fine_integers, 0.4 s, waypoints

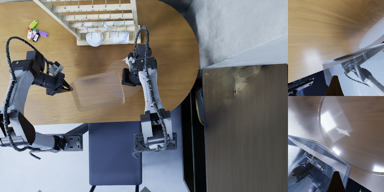R 286 -84 76, -23 59 -77, -14 -81 -58, 0. L 260 156 76, -28 -61 -75, 43 -77 47, 0. Camera 241 -169 1104, -2 -1 -100, -1 -100 1
28602,-8424,7555,-24851,784,3515,0,25972,15648,7612,24489,4476,-5417,0

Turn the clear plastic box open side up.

29732,-7023,5272,-23876,-2504,1052,0,29311,14495,5109,24259,-987,-1386,0
